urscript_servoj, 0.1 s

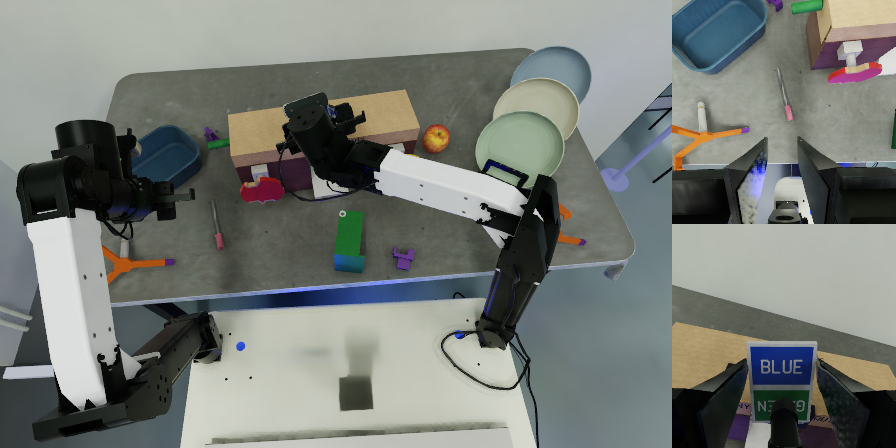R joints 58 102 91 -16 45 9, 383 50 280, 93 14 -35, 21 -96 18, 57. L joints 9 59 85 -88 4 5, 190 321 276, 45 2 -89, 5 -100 0, 25. Camera -150 31 819, 47 -1 -88, -5 -100 -1
servoj([1.0074, 1.7862, 1.5899, -0.2742, 0.7861, 0.1516]) # right
rq_move(89) # right
servoj([0.1597, 1.0236, 1.4895, -1.5430, 0.0626, 0.0939]) # left
rq_move(182) # left

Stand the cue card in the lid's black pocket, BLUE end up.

servoj([0.9867, 1.7598, 1.5078, -0.0842, 0.8191, 0.1160]) # right
rq_move(207) # right
rq_move(184) # left
